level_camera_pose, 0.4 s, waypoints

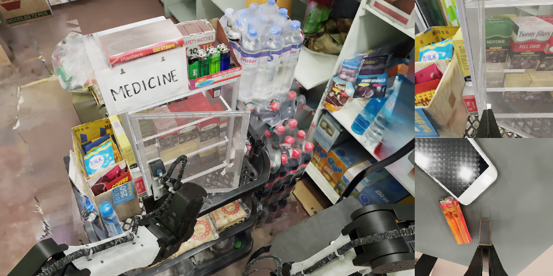R 412 948 209, 0 100 0, 77 0 -64, 8. L -126 697 434, -42 27 87, 90 2 43, 0. Camera 855, 1 77 64, 100 -1 0
R603737302500600500577500436008 L468674359458527587590502543000

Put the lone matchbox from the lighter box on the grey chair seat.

R602737302498600500577501436004
